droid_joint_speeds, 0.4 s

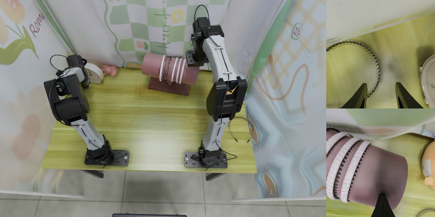R joints 9 108 110 -76 1 0, 405 -169 210, 27 3 -96, 16 -99 1, 0. L joints 21 103 64 -28 -19 -47, 351 423 60, 23 43 -87, 94 -33 9, 42. Camera -185 -21 885, 46 0 -89, 2 -100 2

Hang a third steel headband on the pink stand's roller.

[0.00, 0.00, 0.00, 0.00, 0.00, 0.00, 1.00, 0.00, -0.01, 0.00, 0.01, -0.01, 0.01, 0.54]
